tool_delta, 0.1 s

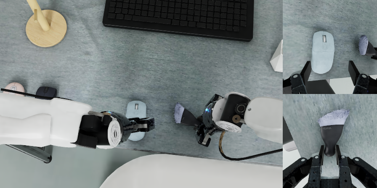R 158 951 205, -19 98 8, 38 0 93, 27. L -18 909 201, 34 89 31, 94 -35 -3, 72. Camera 981, 0 96 29, 100 0 0

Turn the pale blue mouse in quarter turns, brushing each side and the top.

R500500500500500500473 L500500500503501501501
